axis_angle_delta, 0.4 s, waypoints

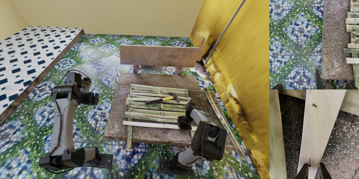R 253 -332 35, -3 1 -100, -99 -15 2, 19. L 277 304 305, 46 0 -89, 1 -100 1, 92. Camera -77 17 859, 64 3 -77, 7 -100 2

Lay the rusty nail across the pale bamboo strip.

right position: 0.3 -0.1 0.1; rotation: -0.45 -0.89 0.04 1.3; gripper: 1.5
